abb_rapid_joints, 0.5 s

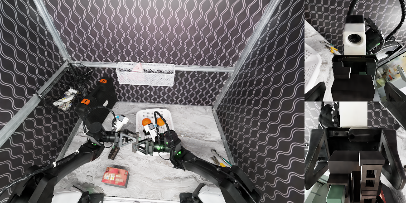R joints 40 75 35 36 -45 47, 204 26 262, 6 100 -4, 63 -7 -78, 41. L joints -23 79 38 45 72 -56, 231 33 286, -8 -100 1, -62 6 79, 81. Camera -74 -43 884, 68 -2 -73, -1 -100 1
T_ROB_R: MoveAbsJ [40.3,74.7,35.0,36.1,-45.5,47.5], vmax, fine, tool0;
T_ROB_R: g_MoveTo 41.0;
T_ROB_L: MoveAbsJ [-23.4,78.5,37.7,45.2,71.7,-56.2], vmax, fine, tool0;
T_ROB_L: g_MoveTo 81.5;

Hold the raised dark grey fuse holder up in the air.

T_ROB_R: MoveAbsJ [40.3,74.6,35.2,35.9,-45.5,47.5], vmax, fine, tool0;
T_ROB_R: g_MoveTo 0.0;
T_ROB_L: MoveAbsJ [-23.7,78.5,37.7,44.5,70.6,-55.2], vmax, fine, tool0;
T_ROB_L: g_MoveTo 82.3;
